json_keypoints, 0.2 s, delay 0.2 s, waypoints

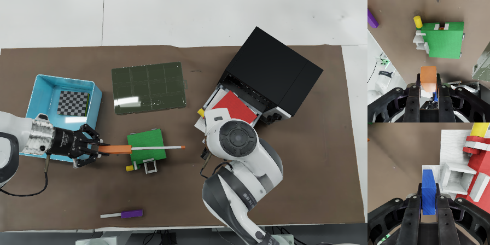R 487 -90 161, 1 -1 -100, 81 -58 1, 19. L 467 269 207, -16 -65 -75, 98 0 -21, 25. Camera 458 19 877, 14 -1 -99, -1 -100 1
{"right": {"points": [485.6, -89.2, 281.4, 471.3, -78.6, 161.1, 503.1, -101.5, 161.7]}, "left": {"points": [486.3, 346.1, 296.5, 488.8, 268.4, 202.3, 444.6, 268.6, 211.9]}}

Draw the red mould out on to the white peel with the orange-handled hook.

{"right": {"points": [424.4, -74.7, 290.1, 416.5, -69.1, 170.1, 432.6, -81.2, 170.2]}, "left": {"points": [458.9, 401.3, 285.4, 451.7, 324.6, 192.9, 431.6, 324.4, 196.9]}}
